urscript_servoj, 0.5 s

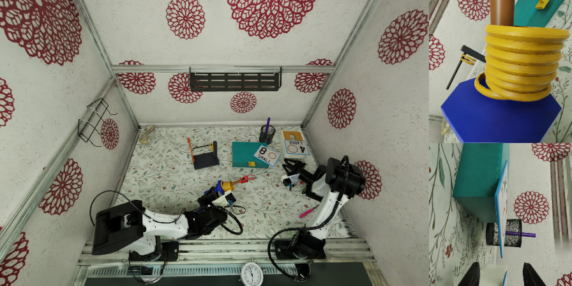R joints -28 126 37 69 -66 -104, 401 -342 67, 76 64 -12, 11 5 99, 40. L joints -74 81 25 19 -57 22, 217 53 129, 93 -20 -31, -36 -53 -77, 19. Camera -127 54 885, 64 -1 -77, -1 -100 0
servoj([-0.4965, 2.1915, 0.6449, 1.2023, -1.1586, -1.8179]) # right
rq_move(145) # right
servoj([-1.2937, 1.4188, 0.4393, 0.3393, -0.9939, 0.3769]) # left
rq_move(203) # left

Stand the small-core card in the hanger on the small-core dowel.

servoj([-0.4964, 2.2194, 0.6508, 1.2407, -1.1808, -1.8445]) # right
rq_move(146) # right
rq_move(255) # left
